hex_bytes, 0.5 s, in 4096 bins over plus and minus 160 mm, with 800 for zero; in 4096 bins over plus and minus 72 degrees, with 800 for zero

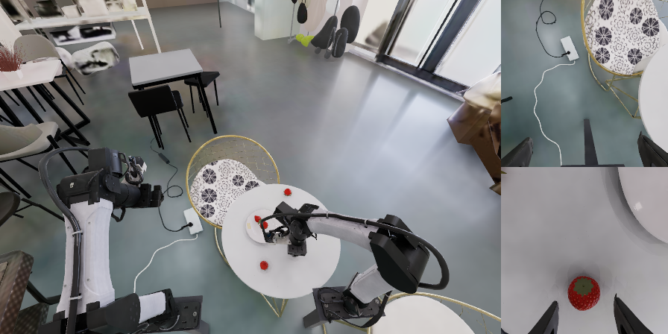R 162 799 300, 1 100 0, 10 0 99, 48. L -337 531 356, -1 88 48, 100 -1 5, 92. Camera 837, -1 74 68, 100 1 0

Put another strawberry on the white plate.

7FD8038B37FB7FC7F67A4800800800800800800000
